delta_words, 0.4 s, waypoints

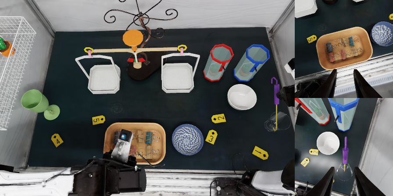R 449 689 296, -11 91 41, 96 0 26, 44. L -118 708 86, 14 87 48, 96 0 -29, 36. Camera 876, -6 92 39, 100 7 0

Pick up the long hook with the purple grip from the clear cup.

R right 2 up 5 away 7 tipaway 3 tipleft 1 open 1 L right 0 open 1
